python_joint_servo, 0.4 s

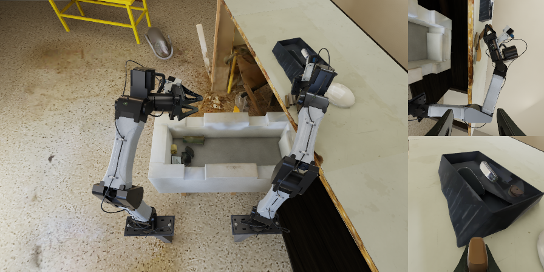R joints -23 102 111 -35 -9 -10, 493 -413 555, 88 -21 -43, -19 -98 8, 14. L joints -12 92 116 -62 62 -58, 309 15 632, 19 -94 -29, 11 -28 95, 52. Camera -149 -1 1181, 52 -1 -86, -1 -100 0
right.servo_j([-0.408, 1.782, 1.929, -0.602, -0.156, -0.168])
right.gripper.move(0.014)
left.servo_j([-0.204, 1.602, 2.026, -1.090, 1.074, -1.020])
left.gripper.move(0.052)

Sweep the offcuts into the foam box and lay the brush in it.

right.servo_j([-0.259, 1.681, 1.824, -0.567, -0.095, -0.127])
right.gripper.move(0.000)
left.gripper.move(0.053)
